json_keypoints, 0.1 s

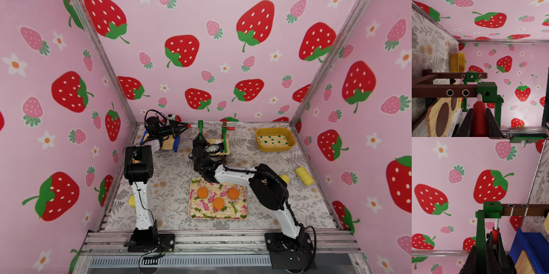R 436 90 237, 100 0 -1, -1 -1 -100, 12. L 543 173 198, 30 -95 0, 0 0 100, 16. Camera -116 63 893, 64 0 -77, -1 -100 0
{"right": {"points": [315.9, 89.5, 239.0, 436.1, 89.7, 253.4, 435.7, 89.3, 221.6]}, "left": {"points": [506.1, 287.3, 198.3, 542.6, 173.0, 216.5, 542.5, 173.0, 180.1]}}

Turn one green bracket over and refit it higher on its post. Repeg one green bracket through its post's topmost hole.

{"right": {"points": [316.8, 90.2, 233.5, 437.0, 90.7, 240.3, 436.5, 90.1, 220.3]}, "left": {"points": [506.1, 287.3, 198.3, 542.6, 173.0, 208.3, 542.5, 173.0, 188.3]}}
